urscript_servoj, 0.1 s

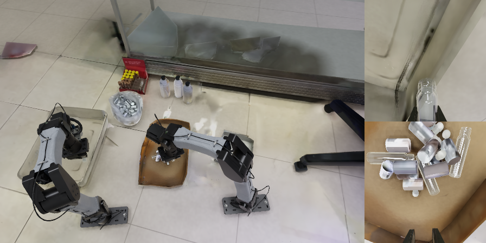R joints 55 110 88 -62 1 38, 220 4 95, 6 7 -100, 29 -95 -5, 19. L joints 19 88 71 -74 0 6, 244 392 135, -2 0 -100, 22 -97 0, 16. Camera -143 -40 989, 52 -2 -85, -8 -100 -2
servoj([0.9679, 1.9205, 1.5328, -1.0872, 0.0149, 0.6692]) # right
rq_move(202) # right
servoj([0.3238, 1.5367, 1.2401, -1.2962, -0.0001, 0.1005]) # left
rq_move(211) # left

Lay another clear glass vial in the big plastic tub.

servoj([0.9843, 2.0318, 1.5929, -1.1047, 0.0024, 0.7334]) # right
rq_move(203) # right
servoj([0.4246, 1.6296, 1.3418, -1.2957, -0.0004, 0.3394]) # left
rq_move(231) # left
